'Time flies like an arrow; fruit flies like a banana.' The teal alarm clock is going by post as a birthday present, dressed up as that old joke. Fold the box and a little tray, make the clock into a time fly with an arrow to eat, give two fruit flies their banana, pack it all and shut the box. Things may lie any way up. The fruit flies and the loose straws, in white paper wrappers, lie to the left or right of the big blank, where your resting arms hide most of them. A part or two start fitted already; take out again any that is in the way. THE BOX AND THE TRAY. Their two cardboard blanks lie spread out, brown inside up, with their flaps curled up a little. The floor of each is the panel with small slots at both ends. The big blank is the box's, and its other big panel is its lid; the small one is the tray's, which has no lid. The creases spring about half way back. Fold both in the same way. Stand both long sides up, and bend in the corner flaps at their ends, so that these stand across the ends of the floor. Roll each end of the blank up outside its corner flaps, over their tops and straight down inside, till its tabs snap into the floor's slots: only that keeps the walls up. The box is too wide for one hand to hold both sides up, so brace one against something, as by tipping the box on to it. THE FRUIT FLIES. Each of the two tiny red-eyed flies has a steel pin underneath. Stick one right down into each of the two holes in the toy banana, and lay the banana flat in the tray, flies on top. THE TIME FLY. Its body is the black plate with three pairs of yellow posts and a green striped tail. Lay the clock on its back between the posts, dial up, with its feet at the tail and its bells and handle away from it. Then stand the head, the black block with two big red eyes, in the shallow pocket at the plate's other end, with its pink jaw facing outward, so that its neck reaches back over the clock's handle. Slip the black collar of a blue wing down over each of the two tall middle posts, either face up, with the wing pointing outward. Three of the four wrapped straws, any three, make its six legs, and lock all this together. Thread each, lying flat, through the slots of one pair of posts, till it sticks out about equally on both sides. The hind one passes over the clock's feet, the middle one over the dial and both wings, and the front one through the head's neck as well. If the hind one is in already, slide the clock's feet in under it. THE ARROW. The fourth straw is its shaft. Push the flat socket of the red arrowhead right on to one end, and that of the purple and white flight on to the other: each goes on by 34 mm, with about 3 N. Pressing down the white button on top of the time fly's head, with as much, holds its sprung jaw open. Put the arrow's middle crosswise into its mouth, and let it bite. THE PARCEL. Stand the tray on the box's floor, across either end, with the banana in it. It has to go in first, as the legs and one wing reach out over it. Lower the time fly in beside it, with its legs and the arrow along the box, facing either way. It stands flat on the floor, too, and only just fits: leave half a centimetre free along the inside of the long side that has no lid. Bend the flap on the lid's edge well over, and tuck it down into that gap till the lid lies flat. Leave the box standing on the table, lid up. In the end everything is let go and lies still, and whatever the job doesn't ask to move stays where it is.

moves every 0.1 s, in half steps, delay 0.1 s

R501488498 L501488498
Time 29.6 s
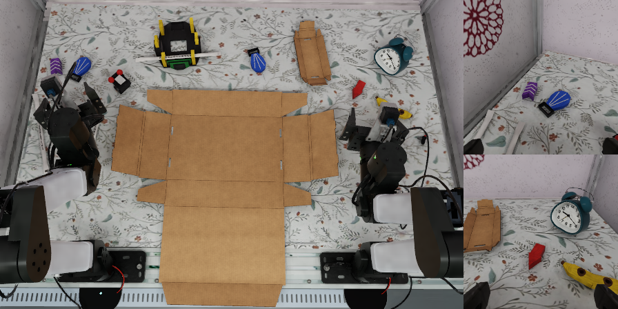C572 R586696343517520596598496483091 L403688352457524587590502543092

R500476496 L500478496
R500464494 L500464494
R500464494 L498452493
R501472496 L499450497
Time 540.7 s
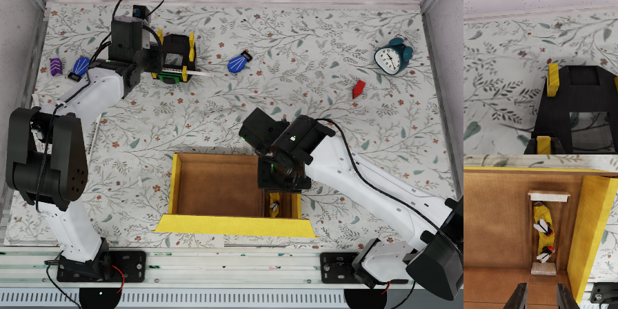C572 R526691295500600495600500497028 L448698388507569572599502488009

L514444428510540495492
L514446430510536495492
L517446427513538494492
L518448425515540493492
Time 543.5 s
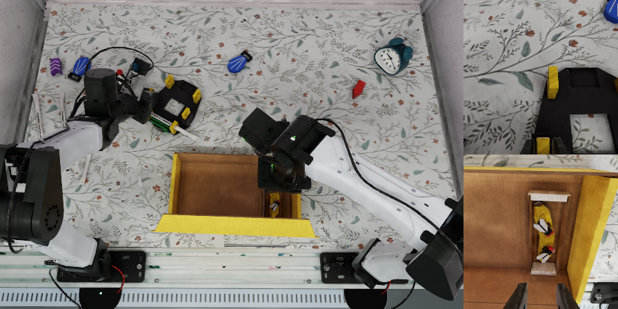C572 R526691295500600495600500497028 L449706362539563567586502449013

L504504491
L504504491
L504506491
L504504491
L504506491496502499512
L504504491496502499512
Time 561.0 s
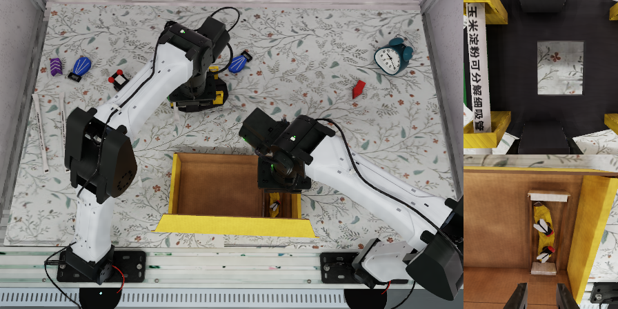C572 R526691295500600495600500497028 L477697349491599508599509508030

L531484514498558482490
L531484514498558482490
L531484514499558480490
L533484515501560481490
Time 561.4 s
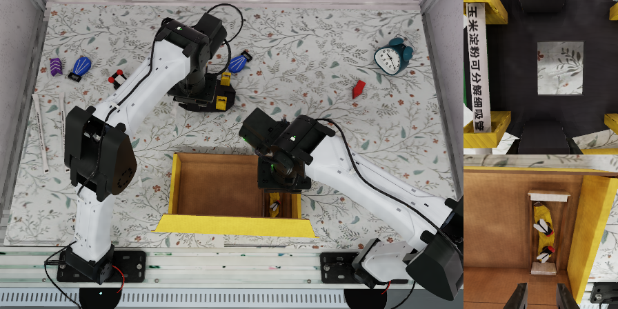C572 R526691295500600495600500497028 L478697349496600506599505484030

L533484515501560479490
L535482515504560478490
L537482516504558478490
L538482519507558477490
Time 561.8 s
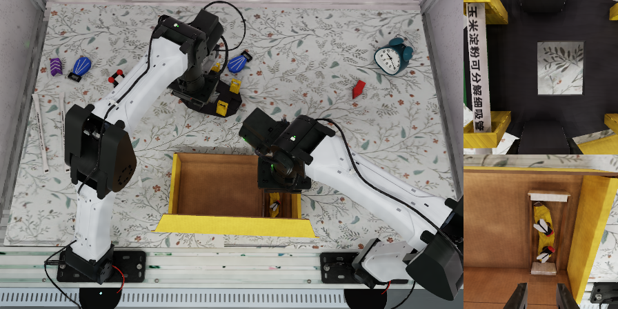C572 R526691295500600495600500497028 L479697350502600503589500455030

L539482521509558476490
L538482519509560476490
L539480521510560474490
L541480522512560475490
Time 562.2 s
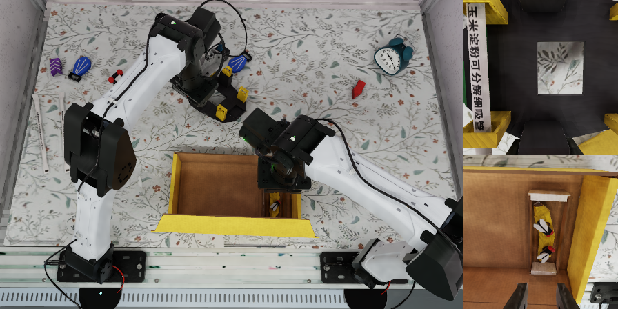C572 R526691295500600495600500497028 L480697351507600501574495432030

L543480523512558473490
L542480520513558471490
L543478521515558471490
L543478523516558470490
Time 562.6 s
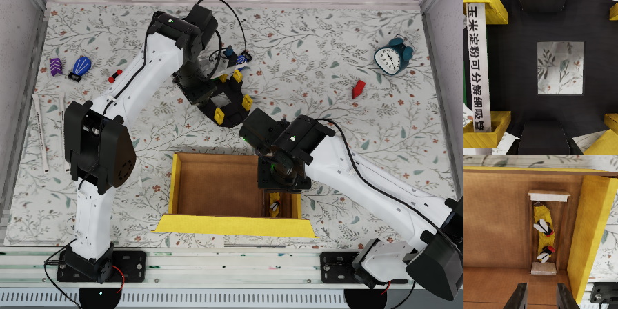C572 R526691295500600495600500497028 L482698352513599500555493417030

L543478521516558470490
L543480521518560470490
L543480521518558468490
L545496521518558468490
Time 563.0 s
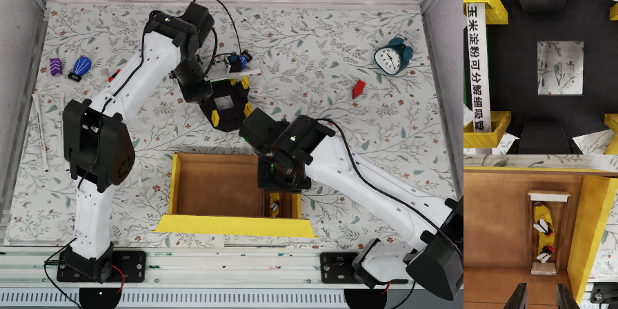C572 R526691295500600495600500497028 L483698354519598499531493405030

L546514520518558468490
L541532516512544473490
L537536510509528478490
L534528511506516479490
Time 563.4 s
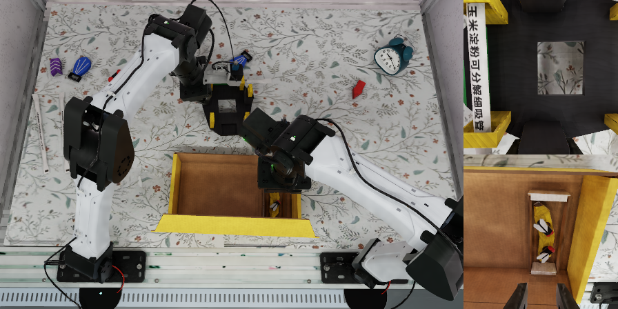C572 R526691295500600495600500497028 L485701356525597499506497400030

L534516513506510479490
L536506513506508479490
L532504512505506481490
L531506508503504482490
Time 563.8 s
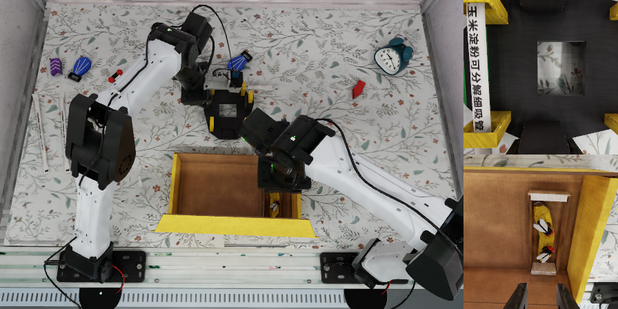C572 R526691295500600495600500497028 L486708356526596499500499400030

L529506507503504482490
L530508505500504483490
L530504505500504483490
L530496505500502483490
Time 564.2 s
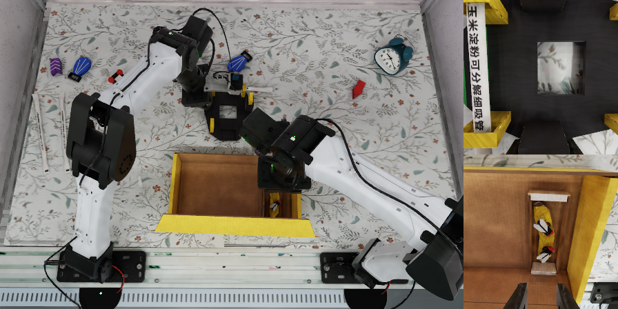C572 R526691295500600495600500497028 L486711356527596499499499400030

L528492504500502483490
L529492502500502483490
L527492502500502483490
L527492502500502483490
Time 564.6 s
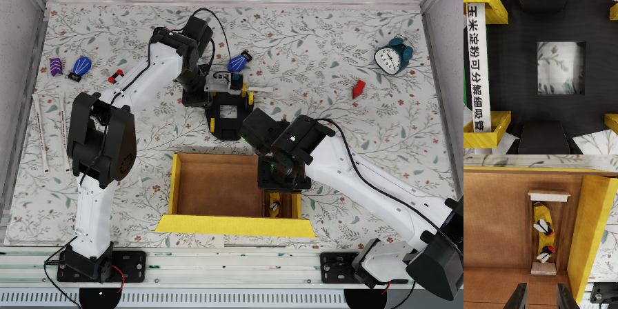C572 R526691295500600495600500497028 L486711357527596499499500400030

L527492502499502485490
L527490502501502485490
L525490501501502485490
L525490501501502485490
L525490501501502485490
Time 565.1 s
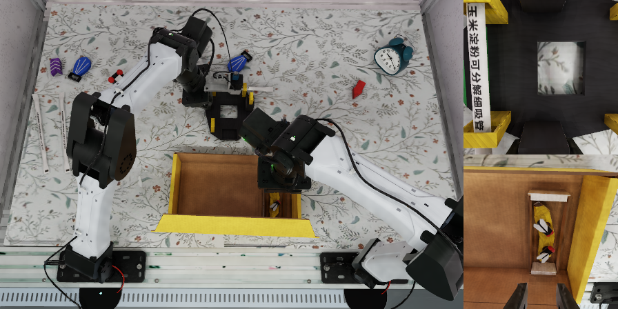C572 R526691295500600495600500497028 L486711357528596499499500400030

L525490501501502485490
L525490501501502487490
L525488501501502487490
L523488500501502487490
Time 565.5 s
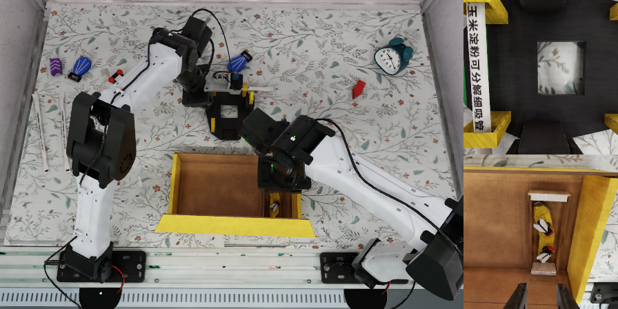C572 R526691295500600495600500497028 L486711357529596499499500400030

L525494501501502487490
L526500499501502487490
L525506501501502487490
L523510500501502487490
L523508500500502489490
L522506500500502489490
L520506499501502492490
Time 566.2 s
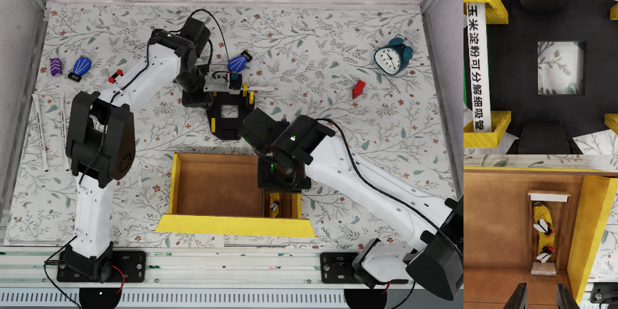C572 R526691295500600495600500497028 L487712357531595499499499400030

L520504499501502492490
L520504499500502494490
L518502498500502494490
L518502498500502494490
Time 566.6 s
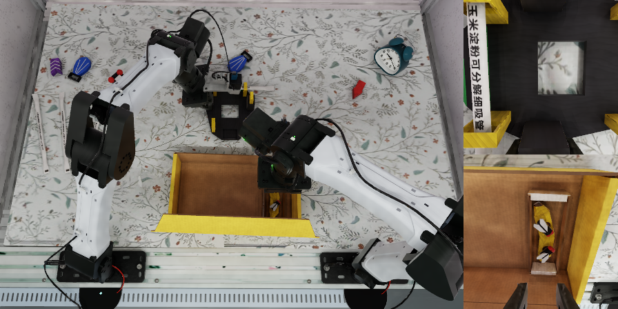C572 R526691295500600495600500497028 L487712357532595499499500400030

L518502498500502494514
L518502498500502494512
L520502499500502494508
L520500499500502494500
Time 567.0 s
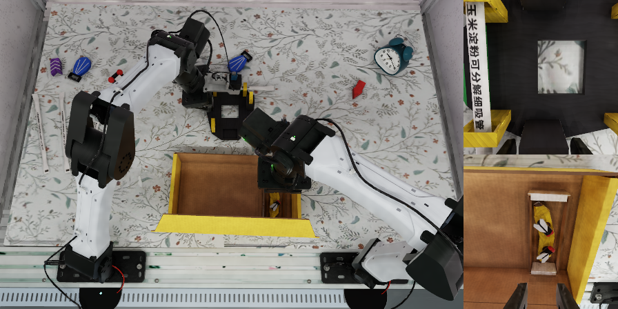C572 R526691295500600495600500497028 L487713358531595499499500400041

L518500498500502494500
L513498499498500493500
L511498498498500493500
L511498498498500495500
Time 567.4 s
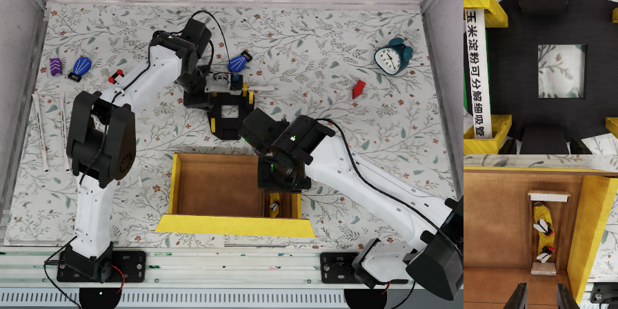C572 R526691295500600495600500497028 L487713358532595500498500400041

L511498498498500495500
L511498498498500495500
L511496498498500493500
L511496498498500493500
L511496498498500493500
L511496498498500493500
L511496498498500493500
L509496499
L507498498
L504498500
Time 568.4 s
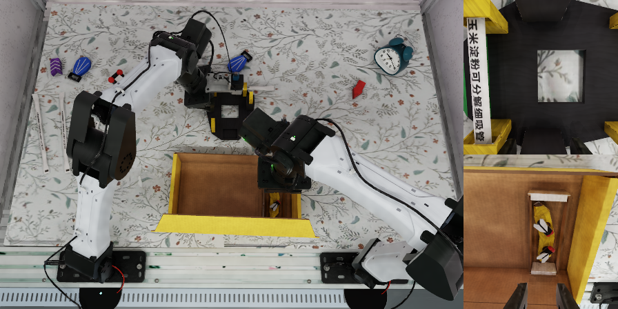C572 R526691295500600495600500497028 L489713358534594499498500400041

hold
hold
hold
R507478520504504500500 L498488499
R517458539507508498500 L494474500
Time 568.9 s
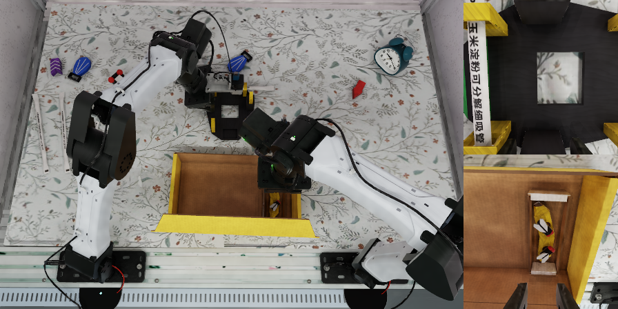C572 R526691295500600495600500497028 L489713357534594499498500400041

R521444551510512497500 L492468499
R532462568512514496510 L489456500
R541488573512516492510 L489448502
R546506582512516490506 L488442504
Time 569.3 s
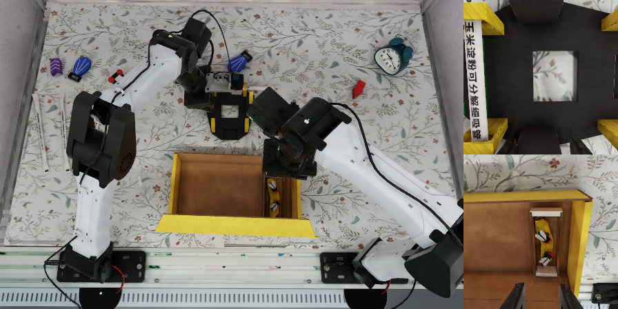C572 R528684303497600501599503490034 L488712357534594498498498400041

R533506564512510492500 L488448504
R530500569517510496507 L488456504
R530496578519512496507 L490462503
R537498595521516495500 L492464503506502500500
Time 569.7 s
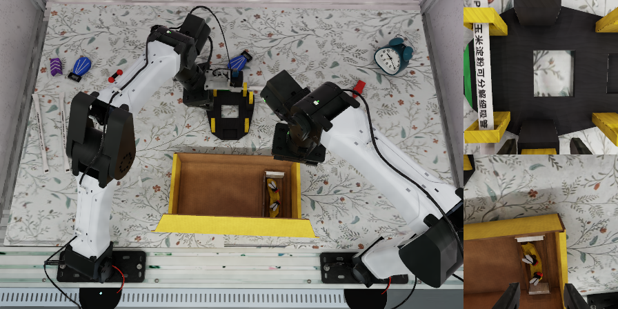C572 R534685312501600504598500481042 L488710357534594497498497400041

R529500577519512496500 L493462506507502498500
R531500576517512496507 L493462506507502498500
R537498578519512494507 L495462509507502498500
R547500591520516493500 L495462509509502499500
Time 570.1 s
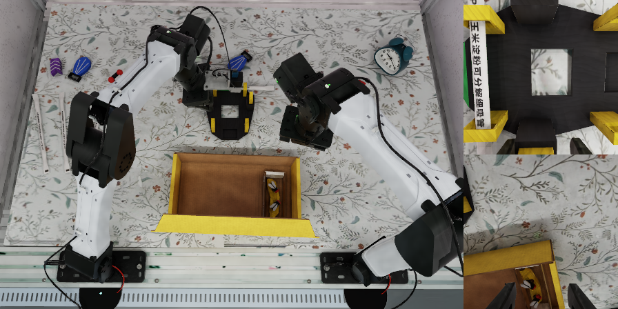C572 R540685322503599510596500473049 L488710356533594496498497400041

R537500572517512494500 L495464509509502499500
R536498574517512494507 L493466508507500498500
R541496578517514494507 L493466506507500498500
R551498592520518493500 L493466506507502498500
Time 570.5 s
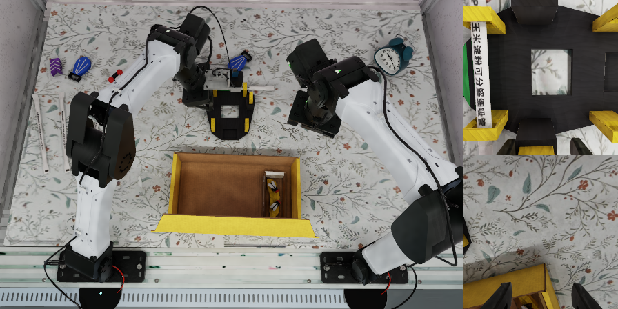C572 R546686332507599515594499465055 L488709356533594496498497400041

R543498574517514494500 L493466506507502498500
R544498570518512492507 L493466506507502498500
R549496574518512492506 L493466506507500498500
R561496587519516490500 L493466506507500498500
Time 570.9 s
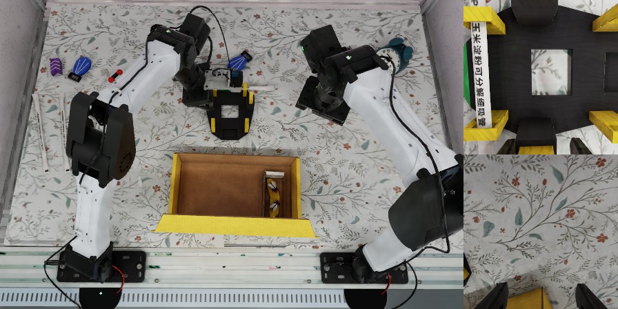C572 R552687340510598519591499458060 L488709356533594496498497400041

R550498572516514491500 L493466506507500498500
R551498569517514489507 L495466507507500498500
R554496567517514489507 L493466506507500498500
R568496581519518488500 L495466509507500498500
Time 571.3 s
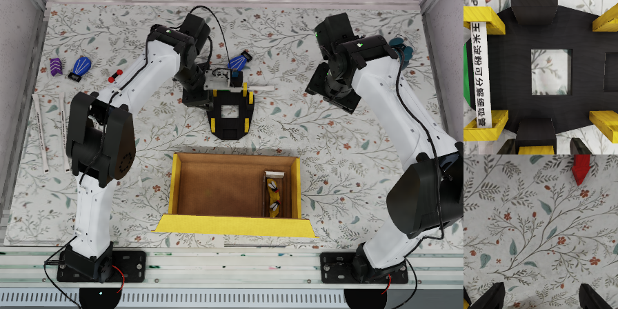C572 R560688349515596523586499450068 L488709356533594496498497400041

R558496567516516491500 L495466509507500498500
R559498565515516489506 L495466509507500498500
R561496566515516489506 L495468509507500498500
R572494576518518487500 L495468509507500498500
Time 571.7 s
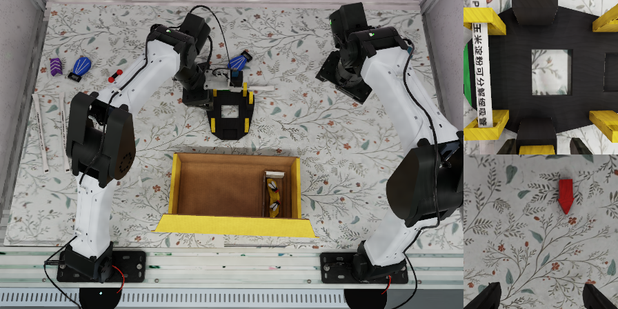C572 R568688358520594526582499442073 L488709356533594496498497400041

R560496561515516489500 L495470507507500498500
R564496556515516489507 L496472505507502498500
R568496558516518487507 L498472506507502498500
R582496565518522486500 L498474506507500498500
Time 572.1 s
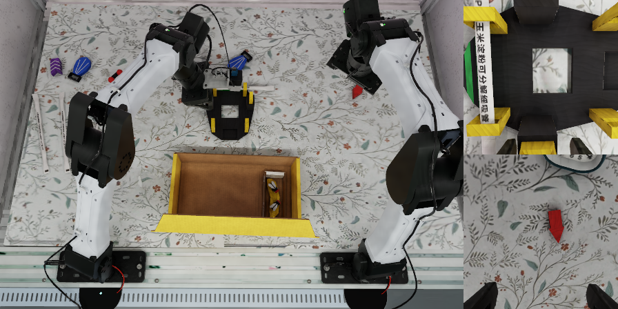C572 R577688365526592529577499436080 L487708357533594496498497400041

R571496555516518487500 L498474506507500498500
R572496553514518486506 L496474505507500498500
R569494554514518486506 L496476505
R574494558516520487500 L497476503
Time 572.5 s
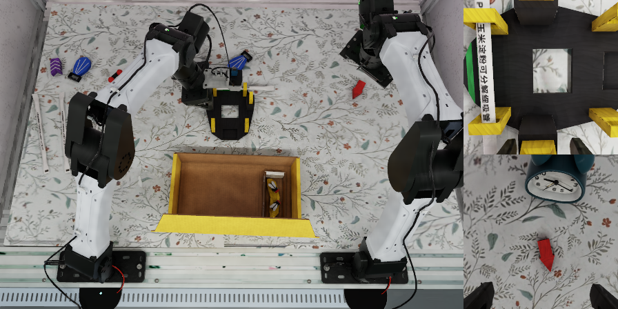C572 R586689371532590530571498430086 L487708357534594497498497400041

R571498548513520488500 L497478503
R560508540511516489500 L497478503
R544512536510514491500 L497478503
R537516533510510491500 L497478503
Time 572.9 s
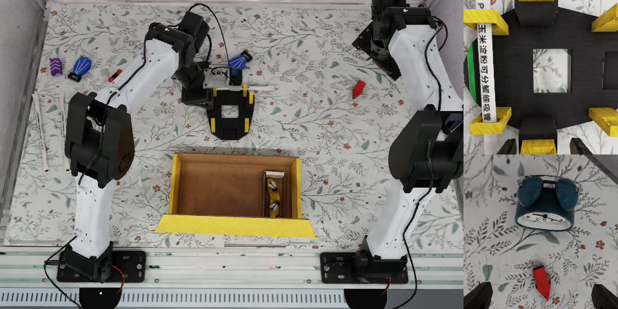C572 R595690377538588530565498424087 L487708357534594497498498400041

R533514532512510492500 L497482503
R532510529511510493500 L495490502
R531510527509510493500 L496500500
R530514522507510492500 L496506499
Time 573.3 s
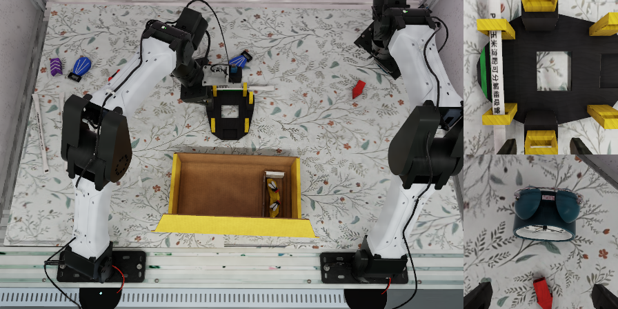C572 R597692379539586531564499423087 L488704357535594499498500400041

R529514524507508492500 L496506499
R529510524509508493500 L498506499
R528506523508508495500 L496506499
R523504519508508495500 L498506499
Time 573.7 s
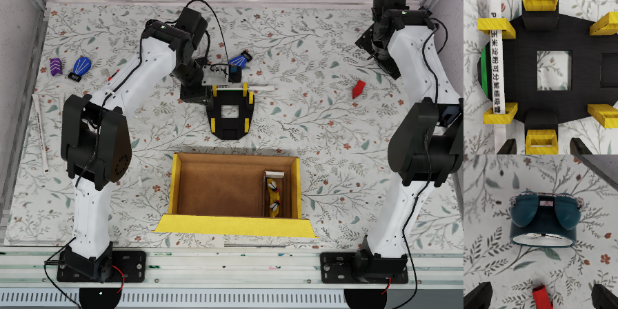C572 R599695380541586531562498422087 L487704357535594499498500400041

R520502516507506494500 L498506499
R518498515508506495500 L498506499
R518498515507506494500 L496506499
R516500515507506494500 L496506499
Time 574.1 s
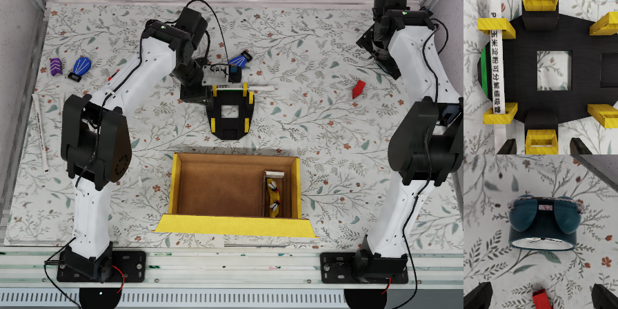C572 R600695381541586531562499421087 L487704357535594499498500400041

R517500513506506496500 L498506499
R517500513506506496500 L498506499
R517500513506504496500 L498506499
R517500513506504496500 L498506499
R517500513506504496500 L498506499
R517500513506504496500 L498506499
R515500512506504496500 L498506499
R514502509504504495500 L498506499
R512502509502504494500 L498506499
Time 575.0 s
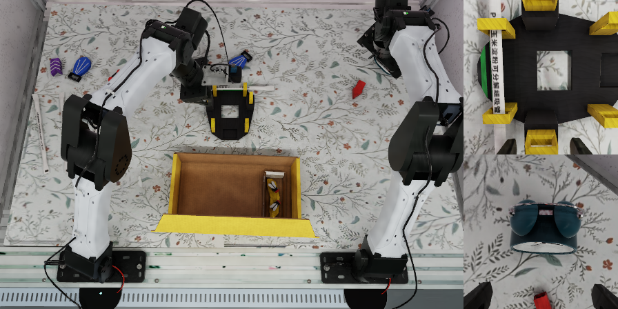C572 R600695382542585532561500421087 L487704357535594499498500400041

R512502507501504496500 L498506499
R510502508 L498506499
R510502508 L498506499
R510500508 L498506499
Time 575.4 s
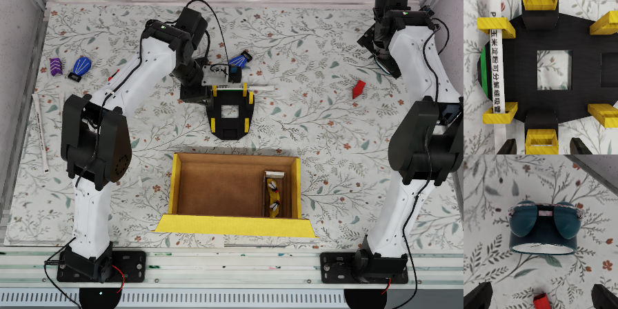C572 R601695382542585532561499421087 L487704357535594500498500400041

R511500506 L498504499
R511500506 L499504497
R511500506 L499504497
R511500506 L498504499
R511500506 L499504497
R508498507 L499504497
R506498507 L499504497
R502498505 L499504497
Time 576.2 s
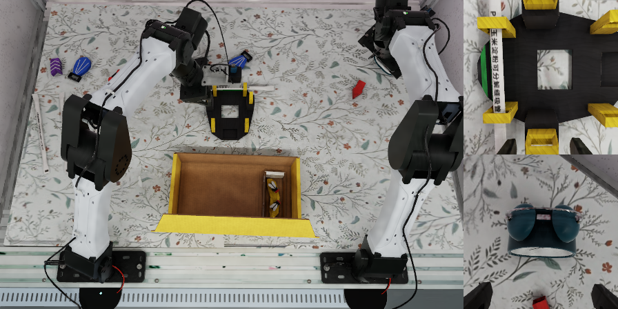C572 R601695382543585531560499420087 L487704357534594500498500400041

L499504497
L498504499
hold
hold
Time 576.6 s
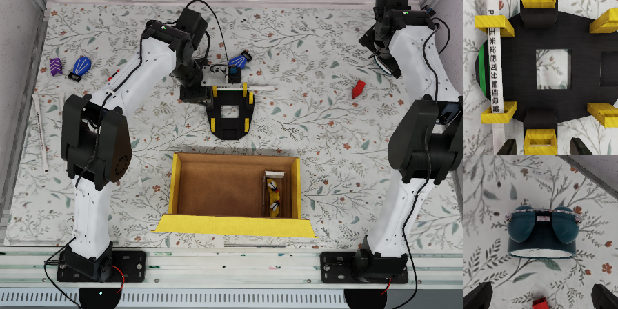C572 R602695382544584532560499420087 L487705357534594499498500400041

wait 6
R505512504
R511524506
R514532508
R512528502
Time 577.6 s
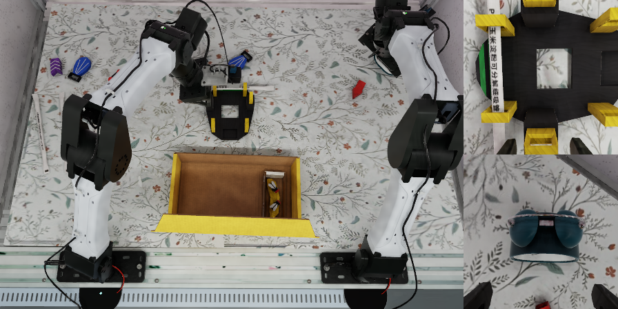C572 R602696383544584532560500420087 L487705357534594499498500400041

R509528499
R506528496
R506532496
R508536495494498500500
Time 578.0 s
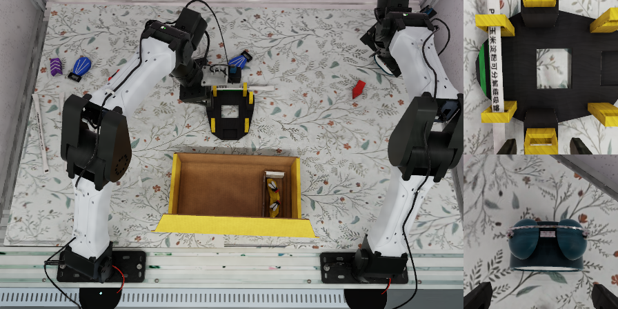C572 R604698385544583534559502419087 L487705357534594499498500400041

R508536495494498500500
R507536494494498500500
R505530491494496500500
R504524491494496500500
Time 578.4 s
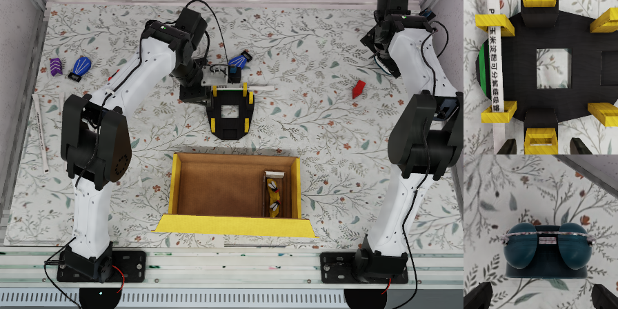C572 R605701386545583534558502419087 L487705357534594499498500400041

R502520490494496500500
R500516489494498500500
R500516489494498500500
R500516489494498500500
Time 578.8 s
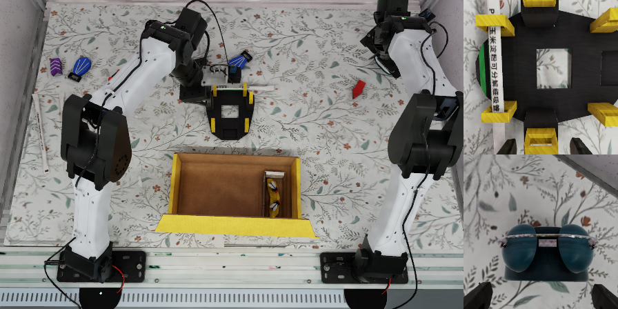C572 R605702386545583534558502419087 L487705357534594499498500400041

R500518489493498502500
R500516489493498502500
R500516489494498500500
R500514489494498500500
R500512489494498500500
R500512489494498500500
R500512489494498500500
R500512489494498500500
R500512489494498500500
R500512489494498500500
R500512489
R500510489
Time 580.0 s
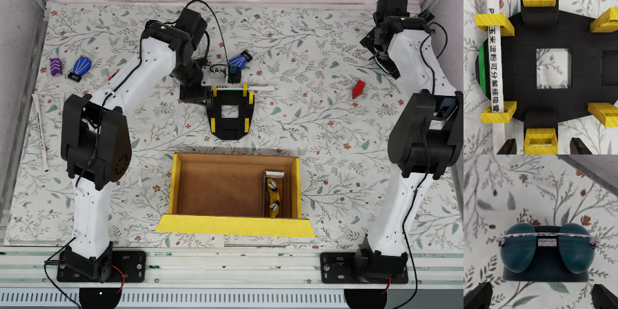C572 R605702386545583533559501419087 L487705357534594499498500400041

R500508494
R500504496
R500504496
R500502496
R500502496
R500504496
R500502496
R500502496
hold
R501502496
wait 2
R504510500
R509518504
R511522506
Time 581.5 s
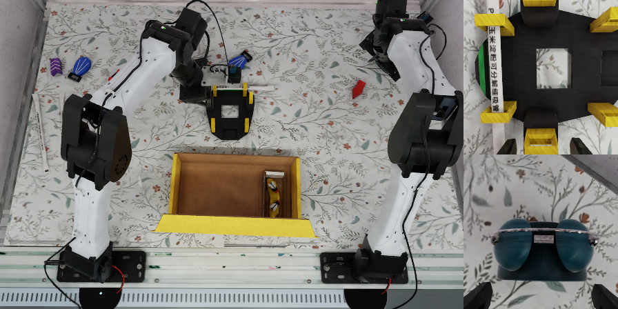C572 R606704385545584532559499419087 L487705357534594499498500400041

R512522509
R507516511
R507514511
R508516512
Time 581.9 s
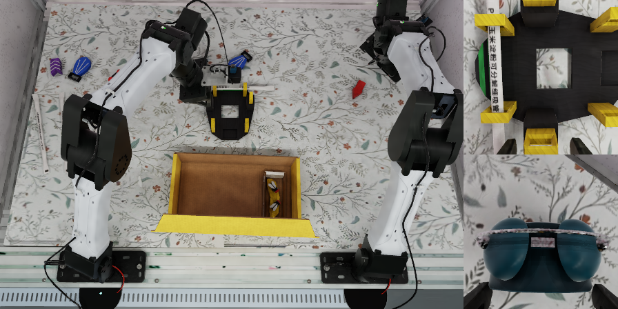C572 R607707386545584531559498419087 L487705357534594499498500400041

R508516512
R507510511
R503502510
R501498509
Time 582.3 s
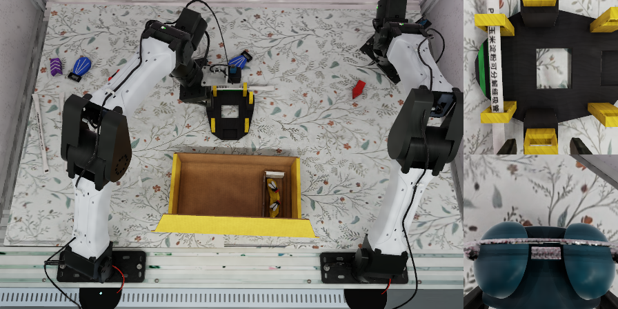C572 R608710386545584530559497419087 L487705357534594499498500400041

R501496509
R501496509
R501496509
R501496509
R501496509
R499496508
R499496508
R497498507
R498498506
